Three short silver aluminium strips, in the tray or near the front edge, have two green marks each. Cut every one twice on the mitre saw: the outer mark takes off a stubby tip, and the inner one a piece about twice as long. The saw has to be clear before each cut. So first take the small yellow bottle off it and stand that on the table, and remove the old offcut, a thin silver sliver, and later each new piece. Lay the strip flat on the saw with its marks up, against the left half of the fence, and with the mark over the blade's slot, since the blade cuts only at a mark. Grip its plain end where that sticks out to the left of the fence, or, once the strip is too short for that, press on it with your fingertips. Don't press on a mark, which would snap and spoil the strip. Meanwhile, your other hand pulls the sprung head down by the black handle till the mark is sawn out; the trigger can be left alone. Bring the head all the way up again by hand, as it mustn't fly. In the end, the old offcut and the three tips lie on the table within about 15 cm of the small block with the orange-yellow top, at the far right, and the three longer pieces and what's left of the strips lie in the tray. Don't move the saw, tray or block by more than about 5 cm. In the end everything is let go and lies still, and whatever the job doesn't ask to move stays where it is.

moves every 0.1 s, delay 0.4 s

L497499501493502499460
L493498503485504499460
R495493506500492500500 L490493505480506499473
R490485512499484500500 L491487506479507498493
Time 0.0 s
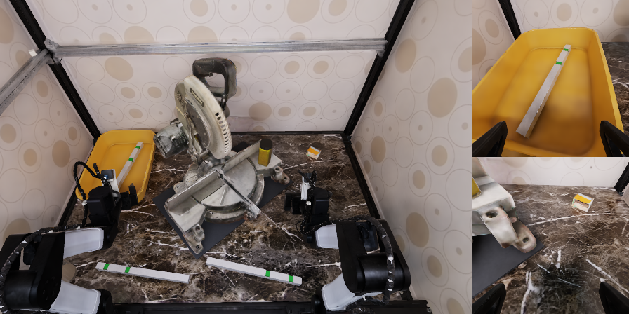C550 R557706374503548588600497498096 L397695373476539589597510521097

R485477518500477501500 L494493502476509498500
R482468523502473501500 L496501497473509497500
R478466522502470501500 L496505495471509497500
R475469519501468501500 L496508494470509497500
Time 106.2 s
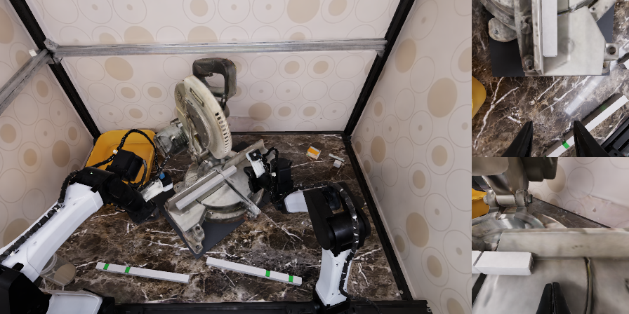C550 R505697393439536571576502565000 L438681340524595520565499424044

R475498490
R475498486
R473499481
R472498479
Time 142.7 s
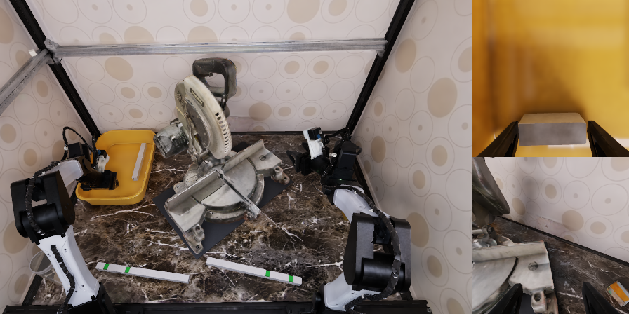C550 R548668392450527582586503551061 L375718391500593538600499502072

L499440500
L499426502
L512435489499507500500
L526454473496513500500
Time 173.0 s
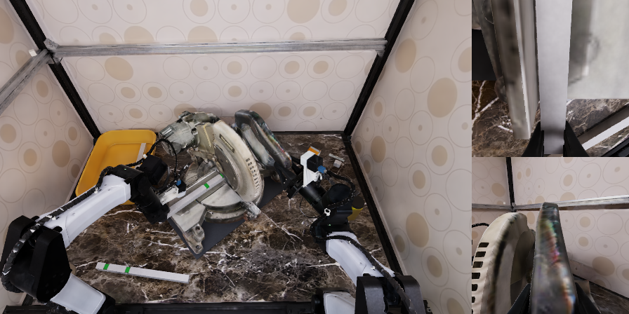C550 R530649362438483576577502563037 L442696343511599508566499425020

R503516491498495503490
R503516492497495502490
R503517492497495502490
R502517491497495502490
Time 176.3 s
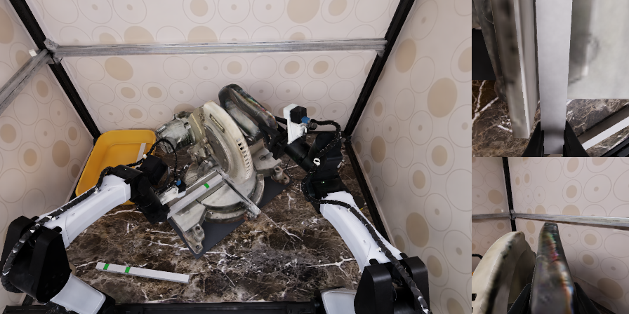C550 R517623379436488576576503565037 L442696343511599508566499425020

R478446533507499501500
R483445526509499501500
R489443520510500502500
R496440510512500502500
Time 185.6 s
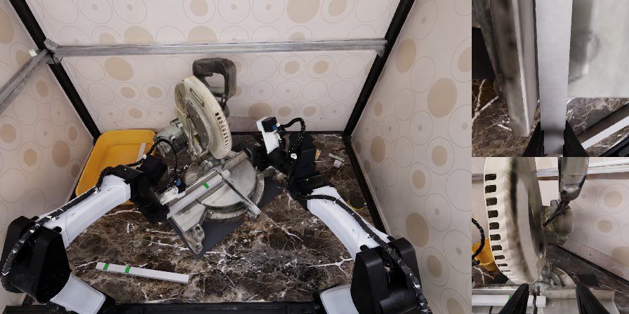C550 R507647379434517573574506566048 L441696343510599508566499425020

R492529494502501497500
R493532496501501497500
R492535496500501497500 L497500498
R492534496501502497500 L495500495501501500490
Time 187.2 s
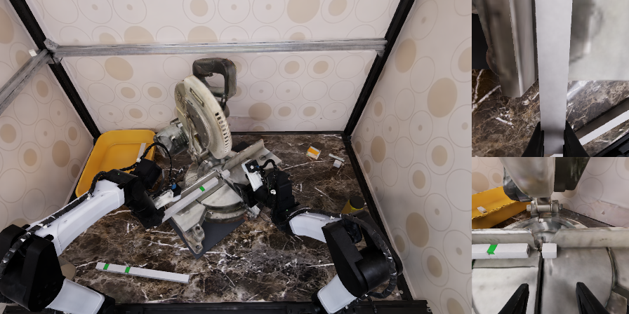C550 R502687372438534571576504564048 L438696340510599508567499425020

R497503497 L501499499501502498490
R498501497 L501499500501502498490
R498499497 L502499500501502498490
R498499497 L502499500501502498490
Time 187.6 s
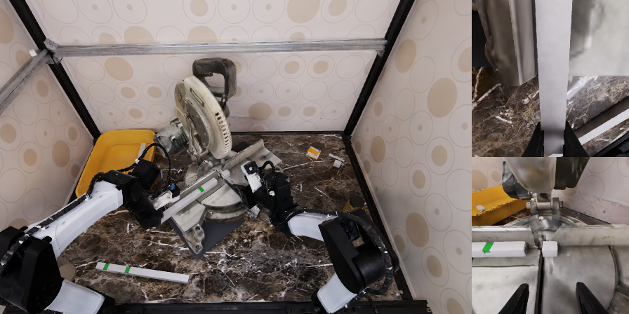C550 R501689372439535571576504564048 L437696339510599508567499425020

R498499497 L502499500501502498490
R498499497 L503499501
R498499498 L504499501
R499498499 L504499501
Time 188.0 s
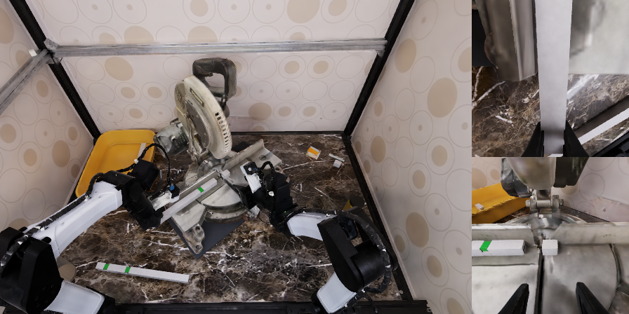C550 R501690372439535571577504564048 L437696339510599508567499425020

R499498500 L504499501
L504499501
L504499502
L503499502
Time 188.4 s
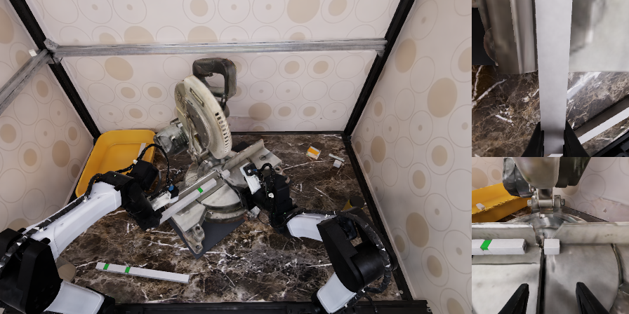C550 R500690371439535571576503565048 L437696338510599508566499425020

L503499502
L503499502
L503499502
L503499501
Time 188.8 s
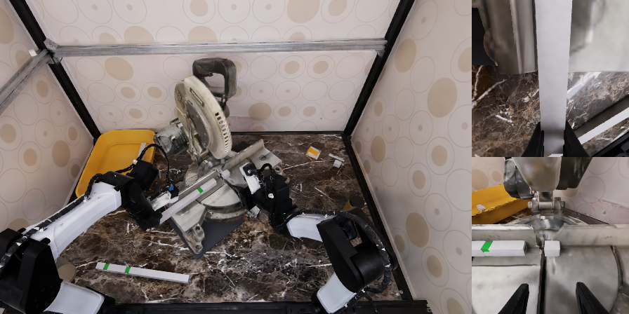C550 R500690371439534571576502565048 L437696338510599508566499425020

L502499501
L502499500
L502499500
hold
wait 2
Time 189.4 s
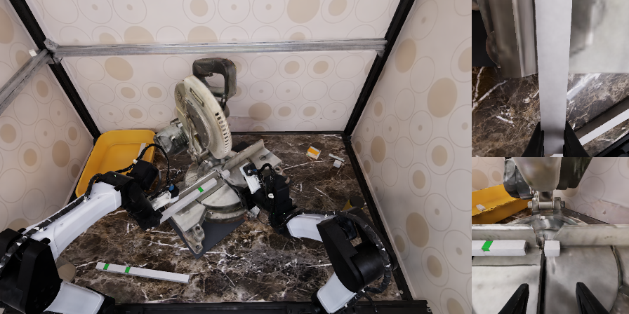C550 R500690371439534571576502564048 L437696339510599509566500425020

hold
R491505511
R482511521500501500500
R478511527
R476502533503502502500 L500499500500500500523
R476494536505503503500 L500499500500500500523
R478493535504503504500 L494499495506501498520
R481495529503502504500 L487498489511501496500
R490496519501502503500 L481499483515502494500
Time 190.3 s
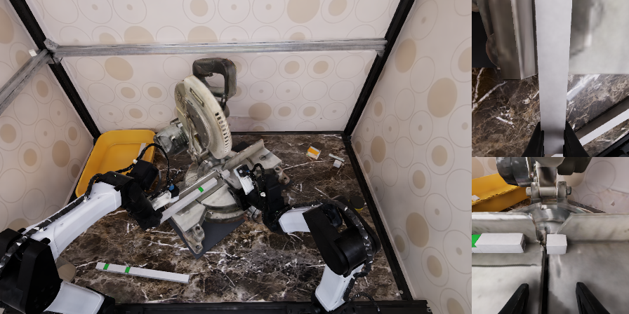C550 R495698375439539569576503565048 L437696339511599509566499425021

R495496512 L479500484515502494500
R498497507 L487503492511502496500
R498497506 L490505494509503497500
R498497506 L492505495508503497500
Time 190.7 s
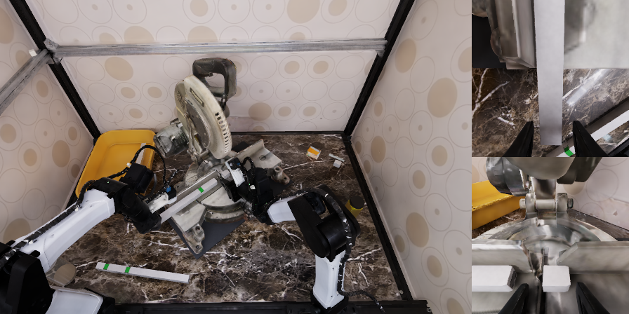C550 R489698384439535571577501564048 L435695337515597517566503425042

R498497506 L490506493508502497500
R498497505 L492504494507502497500
R499498503 L498505498504502499460
L503507502501502500460
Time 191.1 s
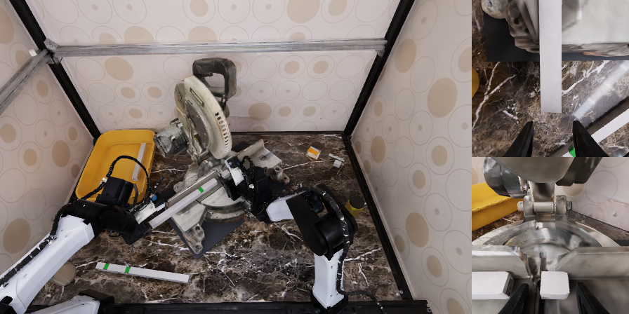C550 R488698385440534572577501564048 L430693332521593530565510425042

L504508503499501500481
R501501499 L505510503
R501500498 L506510502
R501499498 L506510502
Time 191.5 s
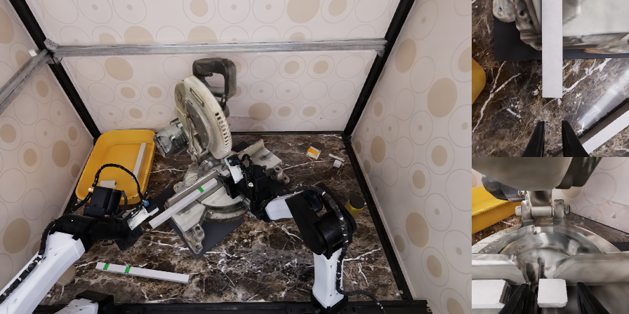C550 R488697386440534572577502563048 L428693331524589538565514426010

R501499499500500500494 L502509501497499501500
R501499499500500500494 L500509500497499501500
R501499499501500500488 L499508500498499501500
R501499499501500500488 L499508500
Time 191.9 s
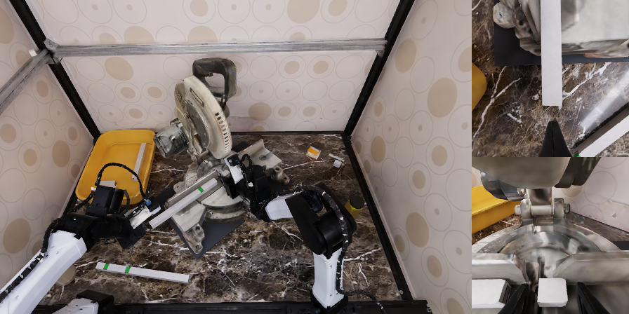C550 R488697386440534572578503563048 L430693332525589539564515424000

R501499499501500500488 L499508500498499501500
R501499499501500500488 L499508499497499501500
R501499499501500500488 L498506498
R501499499501500500488 L498503499
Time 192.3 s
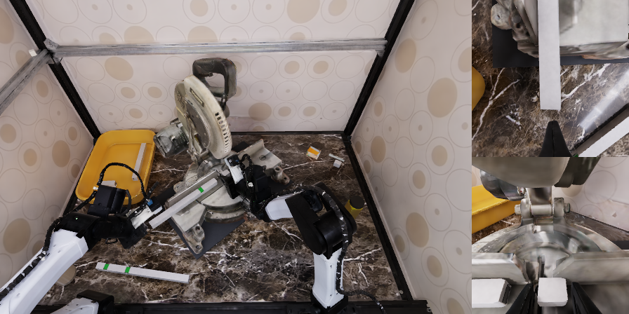C550 R488697386440534572578503563036 L430693332526589538564514424000

R501499499501500500494 L499501499
R501499499501500500494
R501499499501500500494
R501499499500500500504
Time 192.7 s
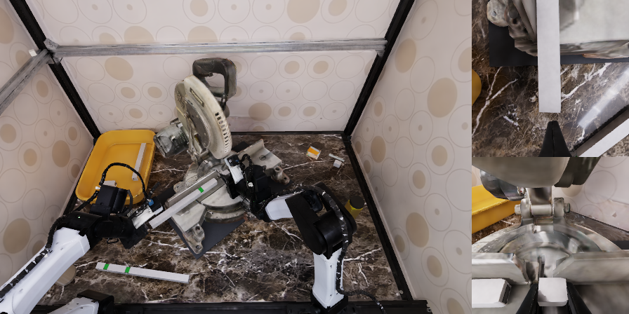C550 R488697386440534572578503563026 L430695332525590537564513424000

hold
hold
R509494489
R518488478
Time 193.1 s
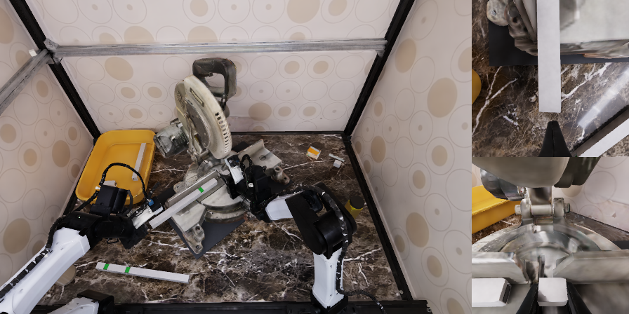C550 R488697386440534572578503563026 L430695332525590537564513424000

R517488479
R521483482501501500500
R527481485501502500500
R533484482500503499500
R539487491499506499500
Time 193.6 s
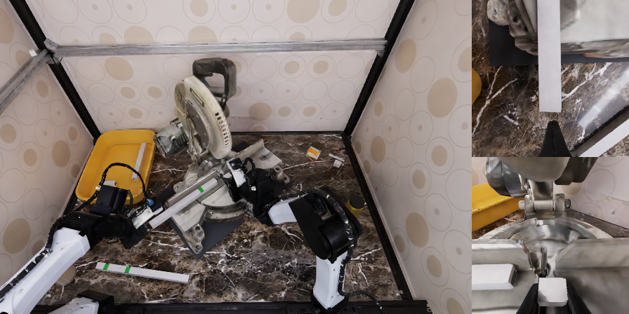C550 R491696381440535572578503563026 L430695332525590537564513425000

R540492499499509499500
R542500504497510499500
R545505505496512499500
R546504507497513499500
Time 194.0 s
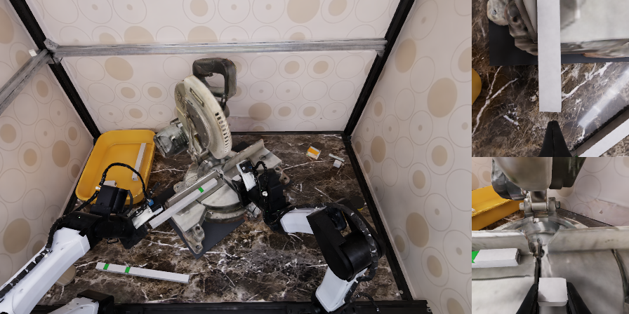C550 R499691376443533575580502560026 L430695332525590537564513424000

R545501508498513500500
R546499509498513500500
R546499509498514500500
R545499508498514500500
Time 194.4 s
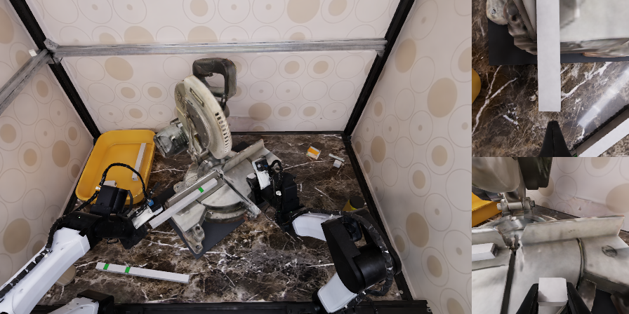C550 R512690377452534581586503551026 L430695332525590536564513424000

R545502509497514501500
R546504510497514501500
R546505511497515501500
R545506513497515501500 L503500502
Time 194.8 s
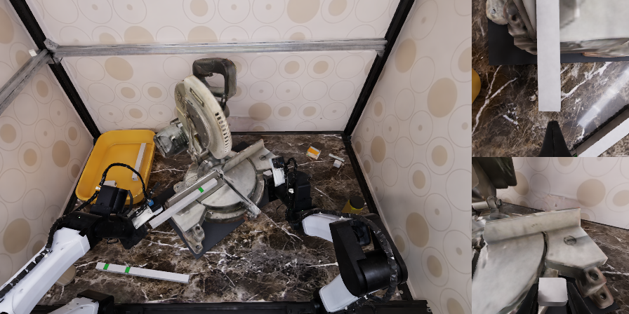C550 R527690381464535586593502538026 L430695332525590536564513424000

R544509515497515501500 L506500504
R543511518497515501500 L508500506
R543509523498515501500 L510498511
R543505526500515501500 L511495516503498500500
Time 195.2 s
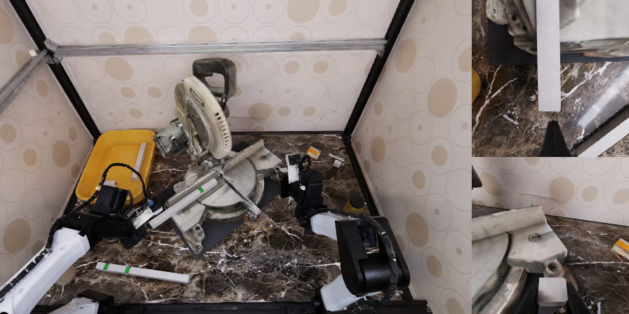C550 R541690384477536591597502524026 L430695332525590536564513424000

R543502528502515501500 L512492519504498499500
R542503528502516501500 L513488523506498499500
R542505529502516501500 L514487525506498498500
R541505530502516501500 L515487525506498498500
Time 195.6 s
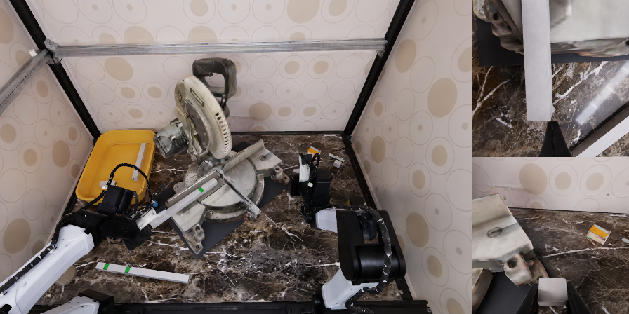C550 R554696388491541591600502509026 L433697331524592532563511423000

R542506530502516501500 L516488525506498498500
R543507529502516501500 L517488525506499498500
R543508528502516501500 L518488526506499498500
R543511528502516501500 L519488527506498498500
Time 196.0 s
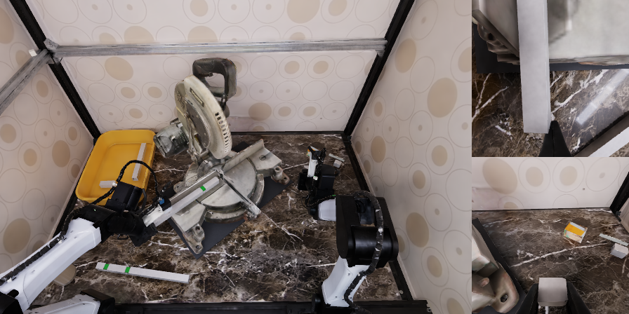C550 R565700395505542591600502494026 L436698334523592531563510423000

R542513528502516501500 L520488527506498497500
R538513525502514501500 L519488526506498497500
R531514521502511501500 L517488525506498497500
R524515517502509501500 L516488524506499497500
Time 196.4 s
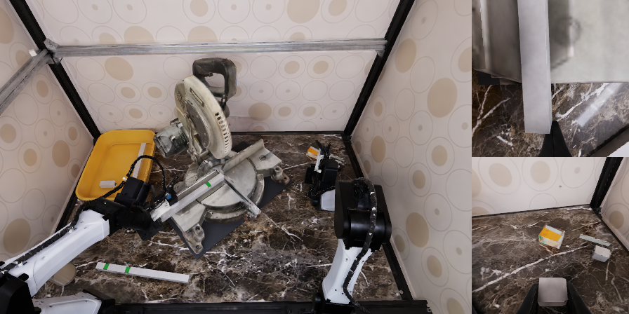C550 R577704403518543589598501480026 L440698338523592531563511423000

R519514515502507500500 L515488522505499498500
R515512513502505500500 L513489520505499498500
R513509511503504500500 L511489517505499498500
R512506511503503501500 L509490515505499498500
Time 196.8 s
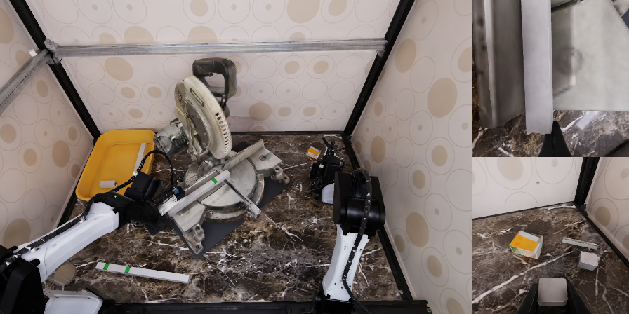C550 R586710410528544586595501468026 L445698343523592532563511423000

R511505510503503501500 L508490514505499498500
R510506510503503501500 L508490515505499498500
R509507509503502501500 L508491515505499498500
R509508509503502501500 L508491515504499498500
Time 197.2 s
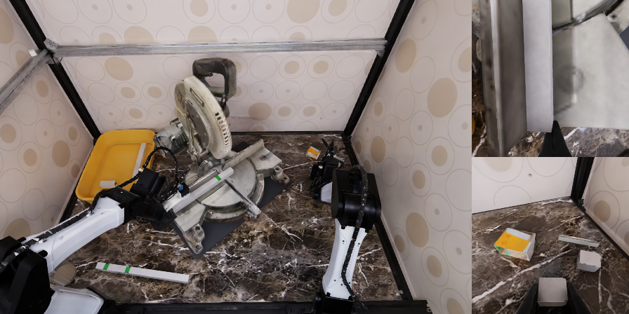C550 R588715412531544584594500466026 L448698345523592532563511424000

R509506508502502501500 L508492514504499498500
R508502508502502500500 L507492514504499498500
R507499507503502500500 L506492512505499498500
R507499507503502501500 L505492512505499498500
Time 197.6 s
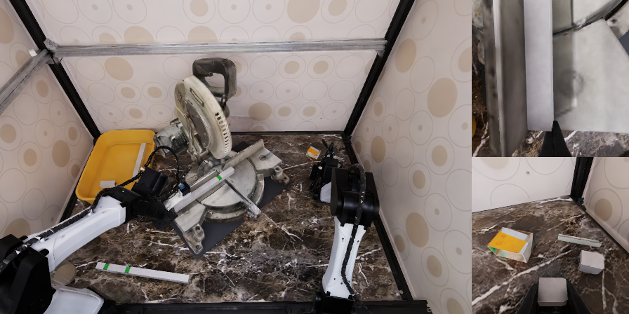C550 R589718413531544584594501465026 L448697346522592533564512424000

R507500506 L505492512505500498500
R507501505 L504493511504500498500
R506501504 L504493511504500498500
R504501502 L503493509504500498500
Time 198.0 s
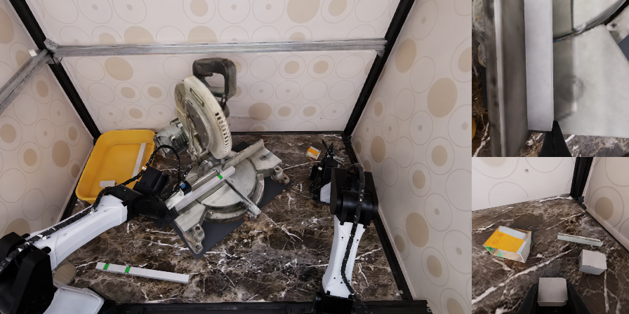C550 R589719414531543585594501465026 L449697347522592533564512424000

R502500501 L502495505
L500498501
hold
hold
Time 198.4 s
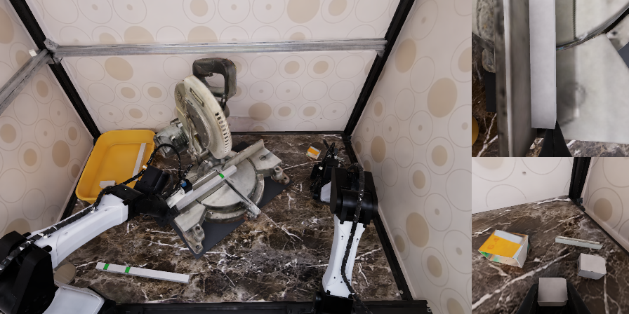C550 R591719415532542585593502464026 L450696349524591535564513424000

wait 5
R500500500499500499517
R500500500499500499517
R500500500499500500511
hold
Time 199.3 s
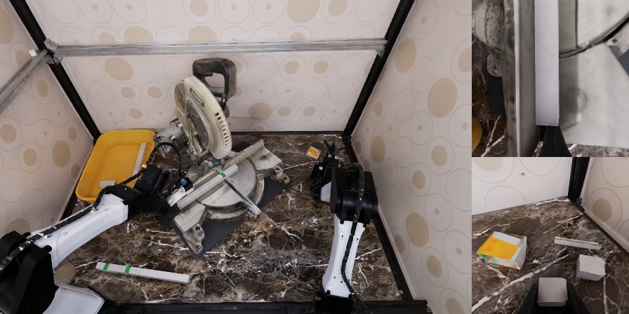C550 R591719415532542585593503463026 L451696350524590537564514424000

hold
hold
R495490491499499500500
R490479482
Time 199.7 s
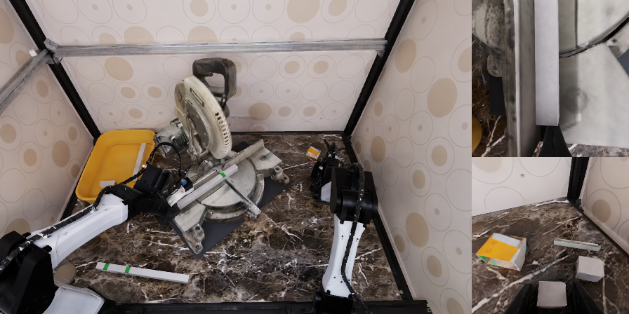C550 R591718415533541585593503463041 L451696350524590537564514424000

R487471476500498500500
R481458479503496500500
R477451487506493500500
R470454489506491500500
